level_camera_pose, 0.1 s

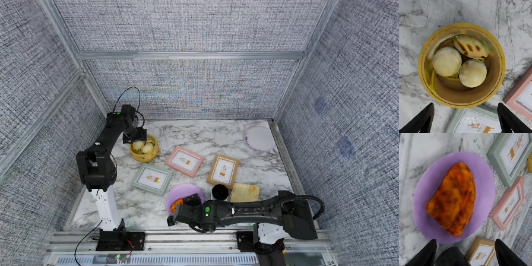R -43 794 247, -30 81 50, -29 -57 77, 74. L -339 753 587, 3 97 26, 99 -7 12, 75. Camera 896, 0 76 65, 100 0 0
R489698312470581550471443577074 L415688397503597526599493512075

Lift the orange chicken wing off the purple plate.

R484700313490597522481477595095 L417692397512598518588482543074
